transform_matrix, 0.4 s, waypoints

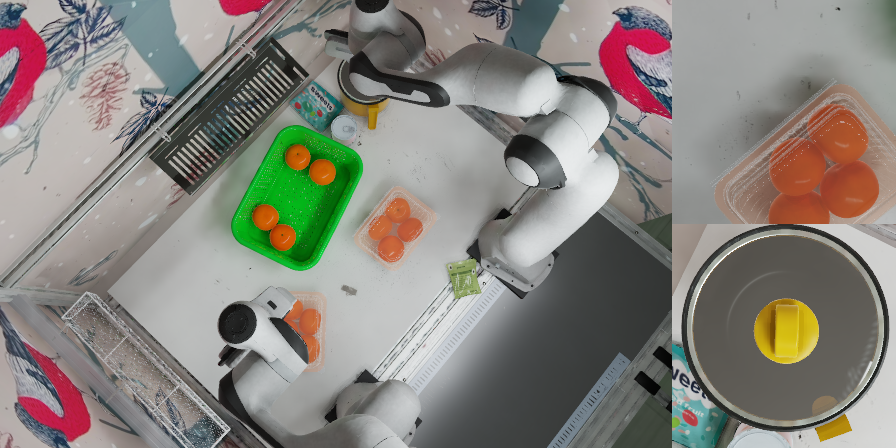R 580 -342 277, -1 0 -100, -90 -43 1, 42. L 321 302 306, -5 1 -100, -1 -100 -1, 78. Camera 211 190 1523, 12 -14 -98, -74 -67 1
right matrix: 0.432 -0.902 -0.005 0.580 -0.902 -0.432 -0.002 -0.342 -0.001 0.006 -1.000 0.277; gripper: 0.042
left matrix: 0.999 -0.014 -0.049 0.321 -0.013 -1.000 0.012 0.302 -0.049 -0.012 -0.999 0.306; gripper: 0.078

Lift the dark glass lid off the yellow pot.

right matrix: 0.405 -0.914 -0.001 0.601 -0.914 -0.405 0.002 -0.391 -0.002 0.000 -1.000 0.190
